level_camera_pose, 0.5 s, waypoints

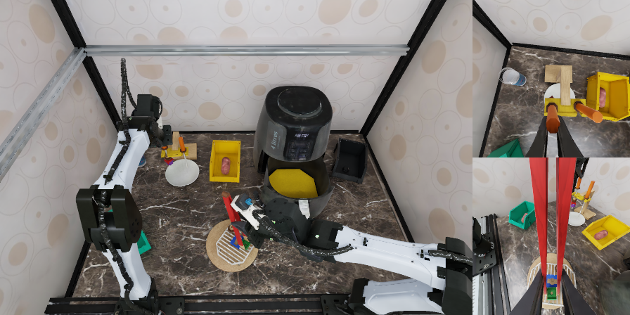R 9 677 318, -75 50 43, 49 0 87, 24. L -257 655 609, -7 81 58, 99 -1 13, 15. Camera 884, 0 78 63, 100 -1 0
R502669330425550543549500587024 L436664402493581558599499513015

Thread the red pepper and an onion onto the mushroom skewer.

R502670330425550543549500587039 L436668404494582557599500511000
